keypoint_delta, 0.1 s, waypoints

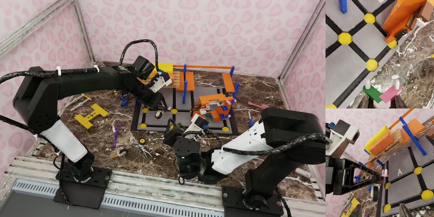R 46 570 447, -18 8 98, 72 69 8, 42. L 1 589 548, 62 78 12, 60 -36 -72, 32. Camera 746, 0 74 67, 100 0 0

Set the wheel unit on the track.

R501501500501503500495497500 L519475496497494532537472487
